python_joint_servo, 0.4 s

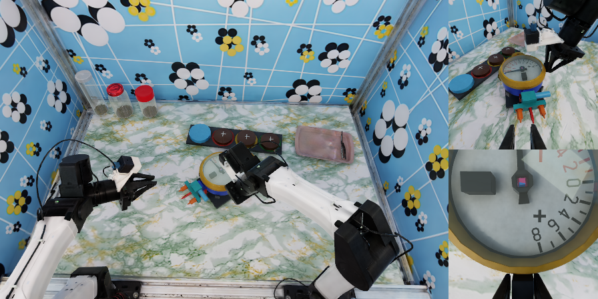R joints 41 93 69 -46 2 3, 284 -71 106, 28 20 -94, 60 -80 1, 22. L joints 3 55 38 -21 59 34, 254 172 215, 44 -84 -33, -89 -46 0, 15. Camera -93 -31 884, 56 1 -83, 2 -100 1
right.servo_j([0.710, 1.621, 1.206, -0.797, 0.027, 0.049])
right.gripper.move(0.022)
left.servo_j([0.047, 0.961, 0.657, -0.360, 1.031, 0.600])
left.gripper.move(0.015)

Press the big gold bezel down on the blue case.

right.servo_j([0.702, 1.567, 1.243, -0.880, 0.020, 0.064])
right.gripper.move(0.036)
